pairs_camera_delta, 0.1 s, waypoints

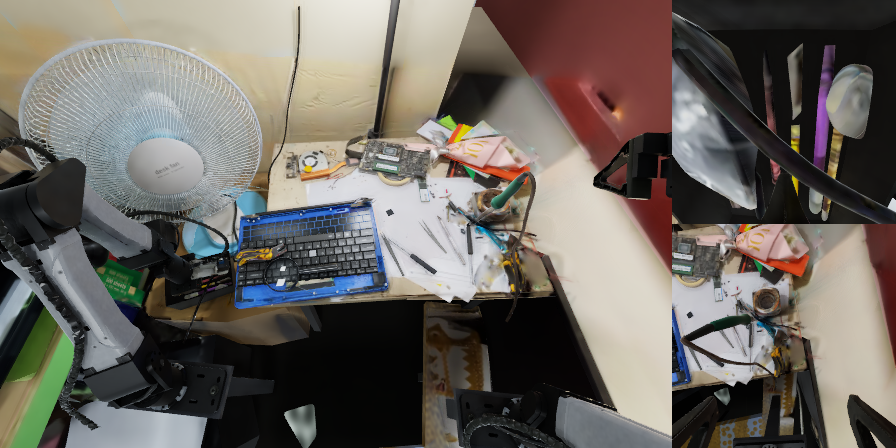R 376 -50 340, 10 4 99, 99 8 -10, 93. L -392 166 800, 2 45 89, 29 85 -43, 0. Camera 590, -4 -50 -86

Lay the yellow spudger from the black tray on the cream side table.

R: position x=+0 y=+0 z=+0 | L: position x=+3 y=+8 z=+3 rotation rx=-0.4 ry=+0.0 rz=-0.2
